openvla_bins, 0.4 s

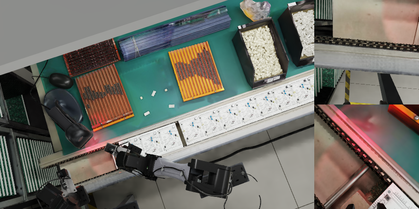R -152 198 1286, -58 -12 81, 42 -89 17, 24. L -301 340 1191, -7 4 100, 91 -41 8, 30. Camera 1337, 0 -19 -98

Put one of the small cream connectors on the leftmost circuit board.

127 127 130 106 173 121 70 128 128 128 128 128 128 83
